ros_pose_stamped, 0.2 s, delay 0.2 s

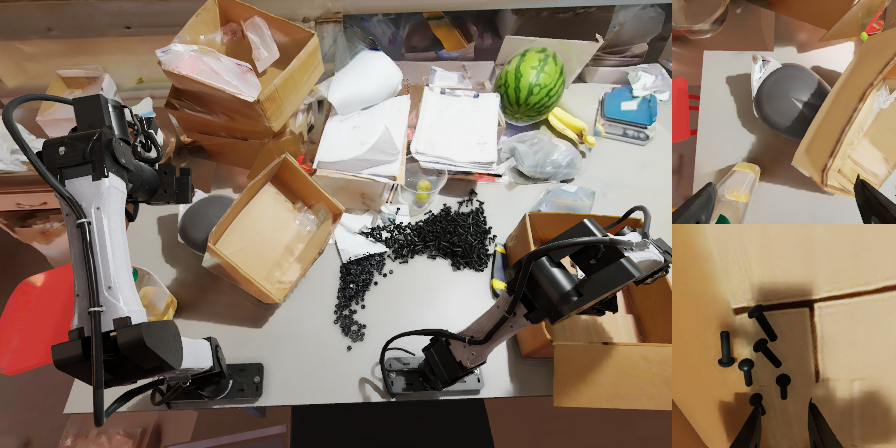R 121 -545 45, 0 1 -100, -32 -95 -1, 30. L 273 280 312, 48 2 -88, 3 -100 -1, 92. Camera -177 -34 865, 55 0 -83, -3 -100 -2
right_pose: {position: {x: 0.1206, y: -0.5455, z: 0.0449}, orientation: {x: -0.987, y: 0.161, z: 0.003, w: 0.007}}
right_gripper: {position: 0.0299}
left_pose: {position: {x: 0.2727, y: 0.2799, z: 0.3116}, orientation: {x: -0.969, y: -0.012, z: -0.246, w: 0.008}}
left_gripper: {position: 0.0918}

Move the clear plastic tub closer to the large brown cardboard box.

right_pose: {position: {x: 0.1250, y: -0.5544, z: 0.1290}, orientation: {x: -0.977, y: 0.213, z: -0.019, w: -0.010}}
right_gripper: {position: 0.0301}
left_pose: {position: {x: 0.2728, y: 0.2799, z: 0.3117}, orientation: {x: -0.969, y: -0.012, z: -0.246, w: 0.008}}
